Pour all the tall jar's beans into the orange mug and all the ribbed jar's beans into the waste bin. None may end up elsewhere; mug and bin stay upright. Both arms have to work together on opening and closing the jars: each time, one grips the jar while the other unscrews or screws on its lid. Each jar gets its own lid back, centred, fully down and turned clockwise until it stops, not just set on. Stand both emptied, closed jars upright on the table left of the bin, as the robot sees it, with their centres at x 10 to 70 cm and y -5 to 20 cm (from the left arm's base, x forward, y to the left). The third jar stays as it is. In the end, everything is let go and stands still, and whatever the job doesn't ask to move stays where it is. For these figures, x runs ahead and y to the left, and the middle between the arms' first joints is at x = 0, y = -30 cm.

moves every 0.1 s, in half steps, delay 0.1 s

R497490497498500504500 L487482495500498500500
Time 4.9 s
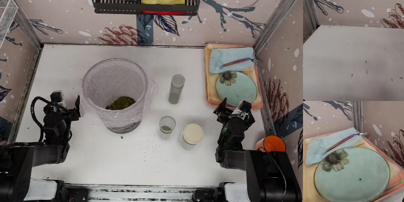C565 R593697341544518588588508454095 L416701351487526596599504513096

R493480496497500506500 L475464491500496500500
R489460491494500511500 L460428483500494500500
R485448492494502517500 L450408478500494500500
R481444491489502521500 L463394475496504501500
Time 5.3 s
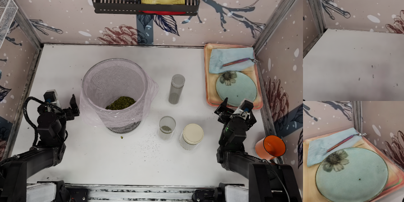C565 R593693340544519588588509454095 L411693349483524596599503517096

R479456487482502522500 L481394471490512501500
R480466478474504525500 L506400465482526501500
R475468474471504527500 L521402461479532501500
R470462468469504531500 L531406457477540499500
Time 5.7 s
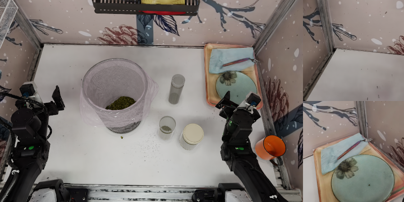C565 R589680339541524588587518455095 L405669345485517597599503515096

R470460462468506536500 L538408453477544499500
R465462453465506541500 L559414443479556498500
R461464446463508543500 L580418434480568499500
R450468437460506551500 L606440423482582498500
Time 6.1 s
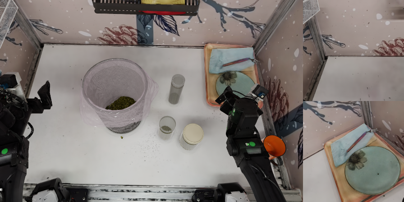C565 R583668337535539585584528453095 L408649339501522598600505497096

R443470430458506555500 L625456417485592498500
R433478423452506563500 L638478413486598497500
R424488415447506569500 L640482410487600495500
R418492409445506573500 L639478406492600494500
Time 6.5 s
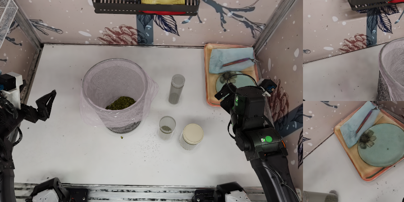C565 R574657330523558578574542447095 L423639328538527589591505459096

R416492404444506574500 L632476407492598494500
R421494407447506569500 L621476409495588494500
R427494412450506563500 L609476412496580493500
R439498426459506552500 L586480422497564494500
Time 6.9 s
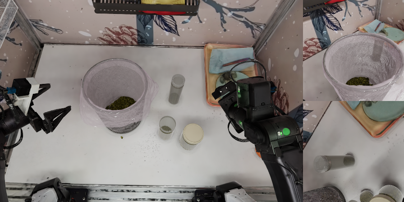C565 R562651321500577564557553437095 L440636318572530562565502424096

R449496436464504544500 L568482432497552494500
R465500453475502529500 L544484451500536494500
R478500468484502518500 L527486464499522493500
R488502478490500510500 L515488475499512493500
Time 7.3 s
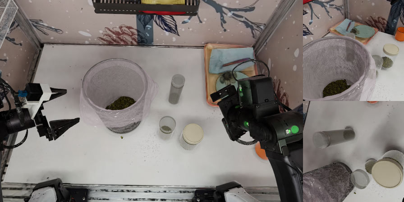C565 R556650314485584553545553428095 L449635312584531544546500411096

R493500484493500504500 L512486481500510494500
R495498488 L511484482502508493500
R496496490 L510482485502508493500
R497496494 L508486488500506494500
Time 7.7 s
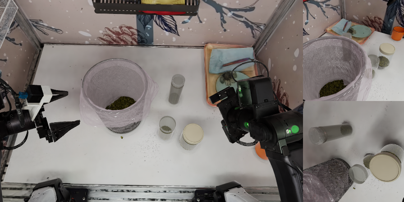C565 R555650312483585550543552426095 L449635310586531541544500410096

R499498496 L506490492
L503496494
hold
hold
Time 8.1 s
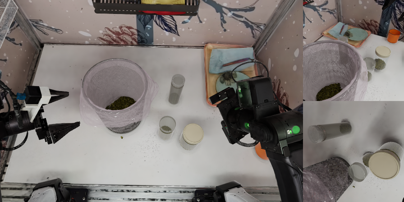C565 R554650311483585549543552426095 L451633309587529539541499409096

hold
L498502504
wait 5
R496520501490506498500
R490542501480510496500
R480574499465518492500
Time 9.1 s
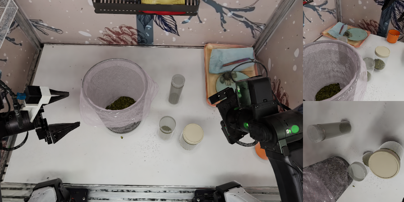C565 R553651312482586548543550425095 L451633309587529539541499409096

R480598496451524488500
R479614492443528485500
R483614491441532484500
R488600487447532484500
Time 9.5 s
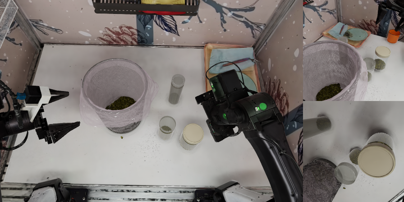C565 R547664313489595528539530413095 L450633309587529539541499409096

R492584483451530486500
R496566481461524487500
R499554479465520489500
R502534476476512492500
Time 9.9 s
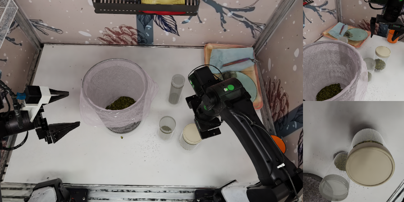C565 R544676314497600509528509405095 L450633309587529539541499409096

R505520476480508494500
R508512476486504497500
R508510476486504497500
R508510479489502497500
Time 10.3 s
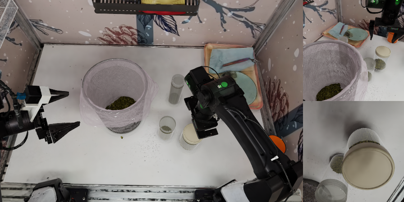C565 R543678314498600504525505403095 L450633309587529539541499409096

R508510479487502495500
R508510482489502497500
R505510485492502497500
R505506490
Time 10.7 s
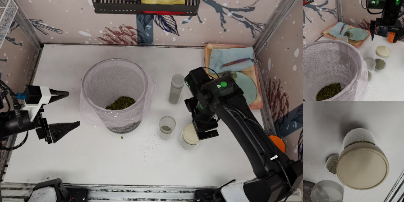C565 R544678312499600501524501403095 L450633309587529540542499409096

R503502494
hold
hold
hold
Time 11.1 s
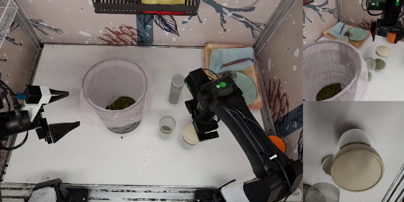C565 R544679311500600499524499403095 L450633309587529540542499409096

R499508501
R497516503
R496528501
R493532504506498503500
R491534505508498503500
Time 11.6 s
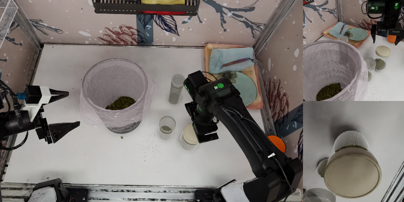C565 R545683310501600495523495403095 L450633309587529540542499409096

R491528508511498506500
R490520512514500506500
R491516514514500506500
R490516515513500505500
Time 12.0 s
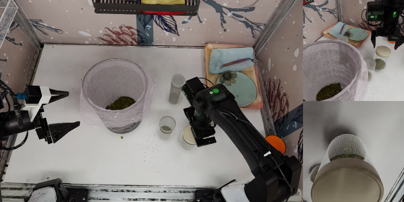C565 R545689308502600494524494403095 L450633309587529540542499409096

R491518514511500506500
R491518514511498506500
R492518512511498506500
R492512512510498505500
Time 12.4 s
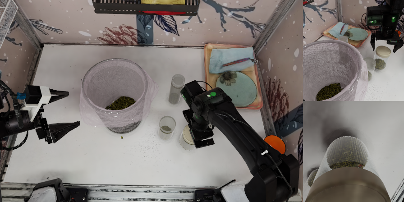C565 R545694308502600494523494403095 L450633309587529540542499409096

R494510511510498505500
R494502514510498505500
R494498511510498505500
R494492511510498505500
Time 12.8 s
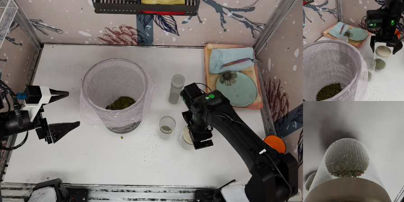C565 R545697308501600495524495403095 L450633309587529540542499409096

R495492510508498503500
R495492510508498503500
R497492508508498503500
R497492508508500503500
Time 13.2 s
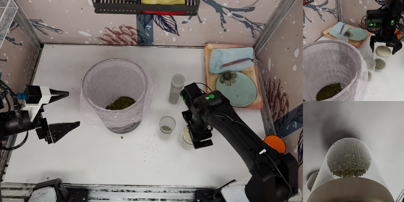C565 R544697309501600496524496403095 L450633309587529540542499409096

R497494506
R498498504
R500500500
hold
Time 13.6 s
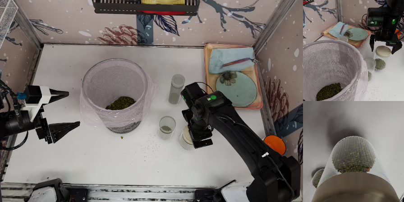C565 R544696310499600499524499403095 L450633309587529540542499409096

hold
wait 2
R500500500500500500460
R500500500500500500460
R501500501500500500460
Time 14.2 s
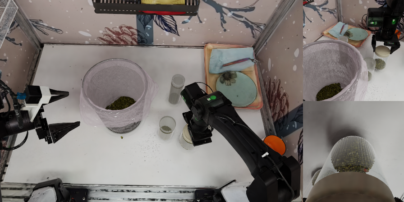C565 R544696310499600499524499403077 L450633309587529540542499409096

R500500500499500499460
R500500500500500500460
R501500501500500500460
hold
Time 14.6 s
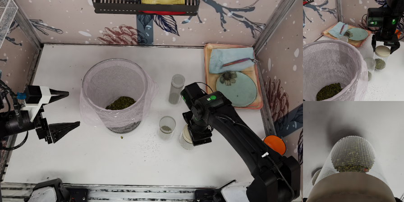C565 R544696310499600499524499403077 L450633309587529540542499409096

hold
R501484499 L504498502506500500500
R500466500 L508496506511502503500
R501430501507500502490 L515492513521502508500
R500396503515500508490 L518484522531502512500
R500370503532500514490 L520480528539500516500
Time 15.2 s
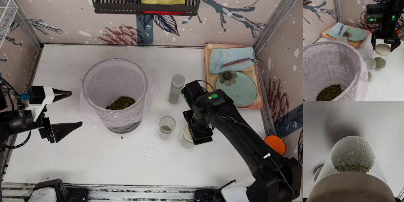C565 R544691310499600500524501403077 L452634309588529538539503408096

R502354496543500520490 L520478536545498516500
R499348496549498523490 L520476539548498516500
R493348501553498525490 L518472543550498516500
R481352515554494526490 L520470545552496517500
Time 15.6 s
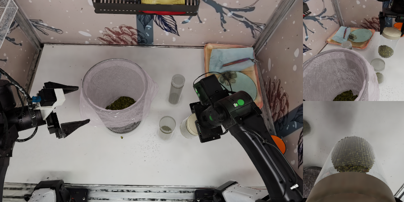C565 R544670310488597522523524406077 L457633313587528540535521409096

R472354523556492527490 L520470545552496517500
R461352534556488530490 L521472546553498519500
R450348541560486532490 L520472547555498518500
R433348549561480533490 L520474547556498519500
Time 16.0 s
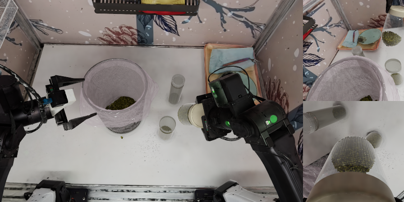C565 R541650311477587543522548415077 L462631317586526543530542414096

R416348554564474536490 L520472545556498519500
R395358560558470536490 L521470543556498519500
R374370568554466534490 L521470543557498518500
R355392570546462531490 L518470540553498516500
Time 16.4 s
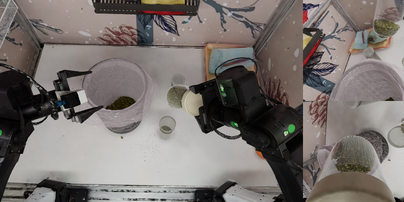C565 R531633315461572557523568430077 L466630322585524546523561424096

R345406568541460530490 L516470537549498514500
R355418559536462527490 L510472531542496513500
R366422553533466527490 L509472527536496510500
R390424543530472524490 L502472520530496505500
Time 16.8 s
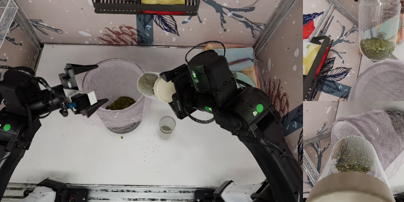C565 R511630323448565554530574440077 L469629326584522549517575436096

R407426535529476525490 L499474514523496504500
R435428525526482522490 L497476511517496501500
R457432518525488521490 L497478508514496501500
R471432516523492519490 L498480507513498499500
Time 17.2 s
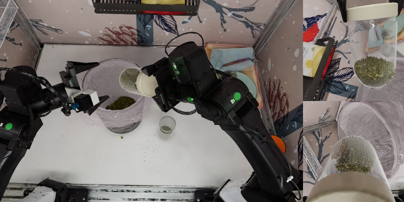C565 R501629326441563551533576444077 L470628328584521550516579441096

R473436515523492519490 L497480506511498500500
R474438516523492519490 L497484506510498499500
R474440516522492518490 L498486504506498500500
R475442515521494519490 L499488501
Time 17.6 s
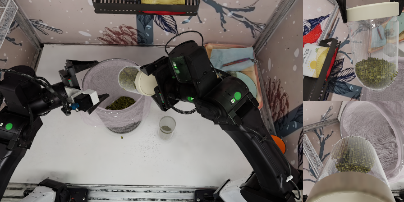C565 R500627326440561551533578446077 L470627328583519552516581444096

R480452513518496516490 L499492501
R485468511512498510490 L499494499
R491480508507498507490
R496488504504500504490
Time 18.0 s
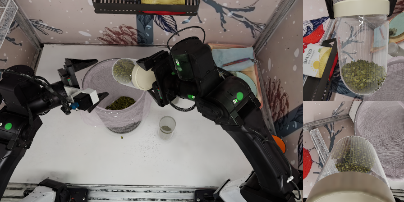C565 R498621328435554554529583453077 L470625329583518552516582445096

R498494504
hold
hold
R501504501
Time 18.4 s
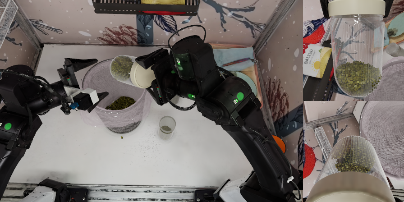C565 R497620328434551555528584454077 L470625329583518552517582446096

R501504501
R501504501
R501504501
R501504501
R501504501
R503504500
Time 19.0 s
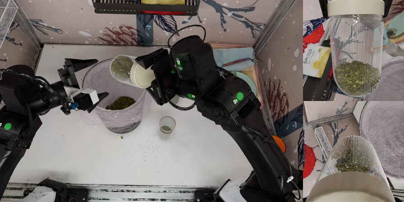C565 R497620328434551555528584454077 L470625328583519552516582445096

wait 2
L511500509503502497500
L519500518506506495500
L534506531507508493500
L545512540506510492500
L548518537502510493500
L545520534499506493500
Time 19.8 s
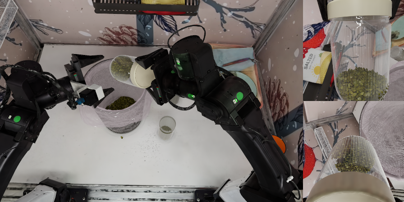C565 R497620328434552555528584454077 L474626333585516550516583447096

L540514528500502494500
L537510525
L534508525
L534508525
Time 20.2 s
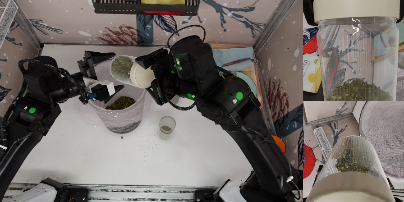C565 R497620328434552554528584454077 L481628336587515547515583446096

L532504525
L529498522502498496500
L518492516
L508488512
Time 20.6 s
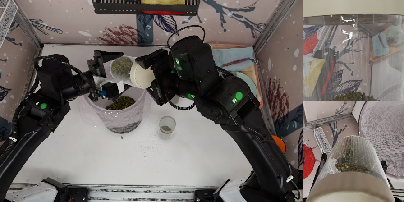C565 R497621328434552554528584454077 L486631339587516546514582445096

L503486506
L503488506
L503488506
L503490506
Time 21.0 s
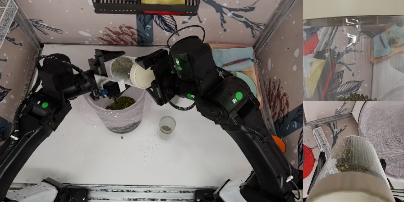C565 R497621328434552554528584454077 L486631340587515547515582445096

L503492503
L503496503
hold
hold
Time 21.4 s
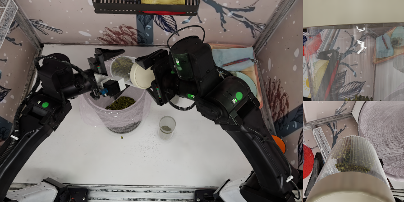C565 R497621328434552554528584454077 L487629340587514547516583446096

hold
hold
L500500500499500501460
L500500500499500501460
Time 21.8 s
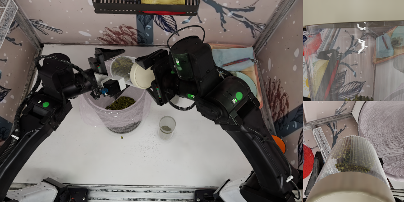C565 R497620328434552555528584454077 L487630340587514547516582445087

R500504497 L499496499500498500460
R500506497 L497498500501498501460
R499506499 L497498500501498501460
R500506497
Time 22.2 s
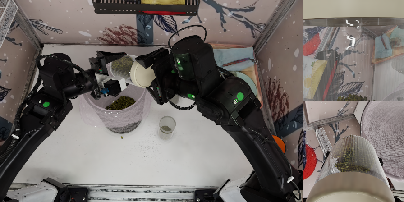C565 R497620328434551555527585455077 L487630340587514547516582445079

R500506497
R499506499526480475490
R497508500554458452490 L497496500
R494508503577442433490 L497496500
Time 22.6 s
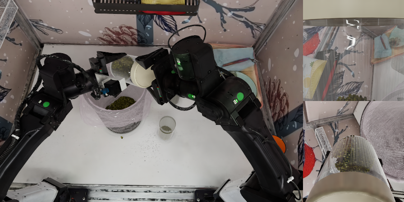C565 R497620328434551555532585459077 L487630340587515547516582445079

R494508503589432423490 L497496500
R494508503595428417490 L497496500
R494506503601424414490 L497496500
R494506503602424413490 L499496499
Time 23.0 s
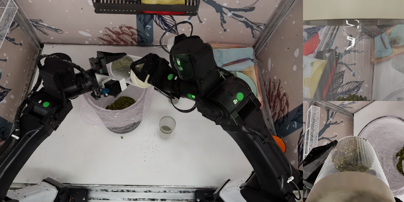C565 R497620328434551555565576507077 L487630340587515547516582445079

R494506503602424413490 L499496499
R494508503574444436490 L499496499
R494508503548464458490 L499496499
R493508501525480477490 L500494497
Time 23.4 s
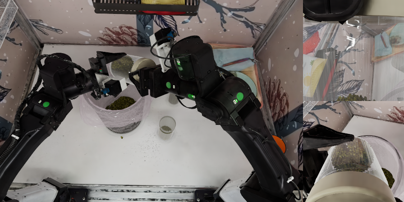C565 R498620329435551556575537554077 L487631341586516548516582445079

R493506501513488488490 L502492496
R493506501507492493490 L502492496
R493506501504494496490 L502494496
R493506501 L500494497
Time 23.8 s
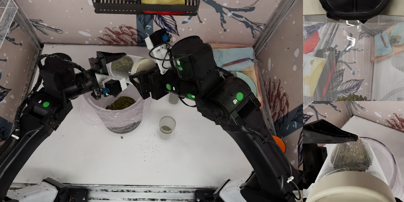C565 R498620329435552556574527561077 L487631341586516548516582445079

R494506500 L500494497
R494504500 L500494497
R494504500 L502494496
R494506500 L502494496
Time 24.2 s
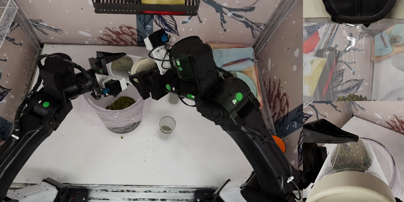C565 R497620329435551556574526563077 L487631341586516548516582445079

R496506501 L500494497
R497506500 L500494497
R497506500 L501496499
R497506500 L503496497
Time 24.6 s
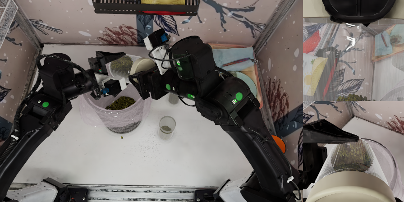C565 R497620329434551556573526563077 L486630341586516548516582445079

R497506500 L503496497
R497506500 L501496499
R497506500 L501496499
R499506501 L501496499
R499506501 L501498499
R499506501
R499506501 L501496499
R504502496
R509500492
R519492485
R528484477
R541476467
R554466461
R560464458 L497502506
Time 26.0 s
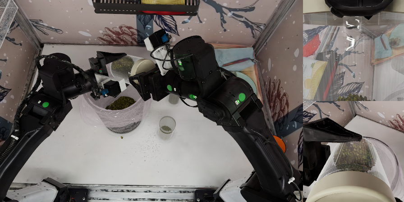C565 R498619327433551554572527564077 L487630339588514546515582445079

R561462457 L494504508
R555468462 L470512514500486508490
R546474473 L444520519499476520490
R536474486506506500490 L407534524499464534490
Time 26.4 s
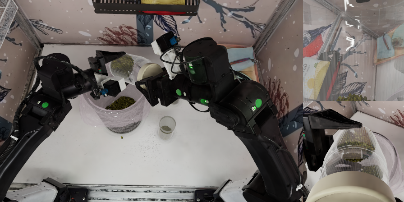C565 R502617322433554552572528564077 L486628340586513548517583447079

R530472491507506502490 L380550530498454548490
R530468494510506502490 L364562533497448555490
R527468497511506503490 L360574532494446561490
R526470498511506503490 L369580529493448563490
